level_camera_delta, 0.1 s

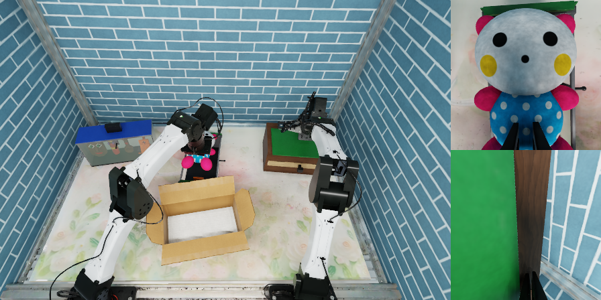R 339 733 736, 6 72 69, 6 -69 72, 0. L -85 726 598, 1 92 40, 100 3 -9, 13. Camera 875, 2 77 64, 100 -2 0

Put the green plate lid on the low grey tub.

R499502499499500500500 L504484515509497496487
